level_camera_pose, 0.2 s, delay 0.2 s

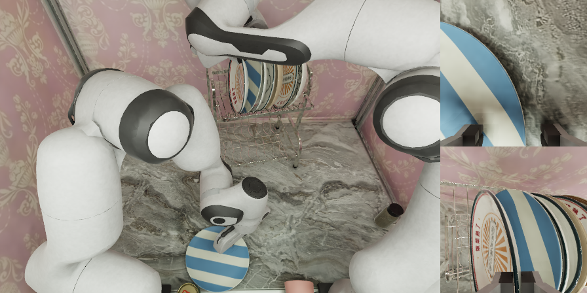R 58 412 678, 45 87 20, 88 -47 8, 6. L 53 857 321, -11 99 -9, 76 14 64, 49. Camera 871, -1 77 64, 100 1 0
R515603420545587520588453508006 L513714330489599491576514564049

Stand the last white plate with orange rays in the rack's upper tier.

R515603420544587520588453508020 L513714330489599491576514564007
